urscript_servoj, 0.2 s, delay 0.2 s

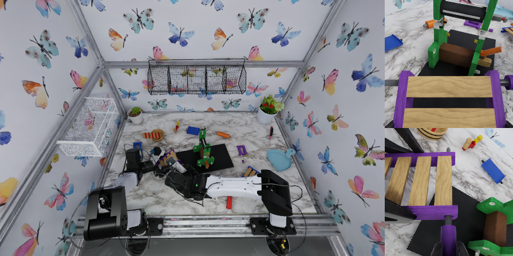R joints 75 110 80 -22 47 14, 235 117 143, 81 23 -55, 49 -77 40, 13. L joints 6 76 25 9 62 33, 282 190 118, 44 -84 -32, -86 -49 9, 83. Camera -117 68 881, 63 0 -78, -1 -100 0
servoj([1.3153, 1.9265, 1.3994, -0.3842, 0.8172, 0.2396]) # right
rq_move(220) # right
servoj([0.1093, 1.3269, 0.4371, 0.1524, 1.0849, 0.5741]) # left
rq_move(32) # left

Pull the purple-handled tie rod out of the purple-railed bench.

servoj([1.3159, 1.9485, 1.4122, -0.3810, 0.8385, 0.2372]) # right
rq_move(255) # right
servoj([0.1094, 1.3270, 0.4371, 0.1507, 1.0821, 0.5823]) # left
rq_move(142) # left
